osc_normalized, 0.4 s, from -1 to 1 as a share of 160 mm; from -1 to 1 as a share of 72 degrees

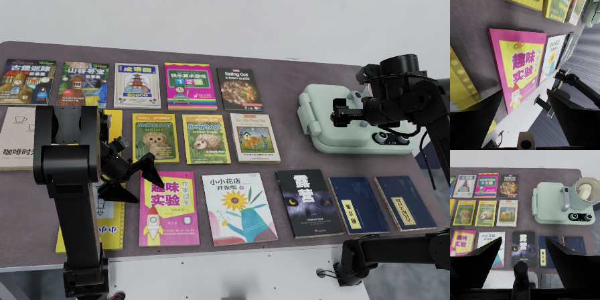R 263 -269 299, 57 3 -82, 3 -100 -2, 87. L 224 189 57, -26 -71 -66, 4 -69 72, 87. Camera -251 201 839, 60 -23 -77, -14 -97 18

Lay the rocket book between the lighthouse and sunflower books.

[0.001, 0.000, 0.003, -0.003, 0.004, 0.000, -1.00, 0.085, 0.101, 0.406, 0.162, -0.126, 0.006, -0.99]
